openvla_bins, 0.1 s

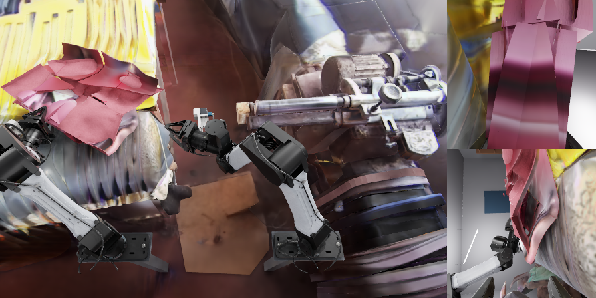R -175 -60 916, -92 -29 26, 9 49 87, 51. L -624 -118 978, 6 -76 65, 1 -65 -76, 57. Camera 887, 1 -46 -89

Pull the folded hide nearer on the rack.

128 128 128 128 128 128 139 128 128 128 128 128 128 52
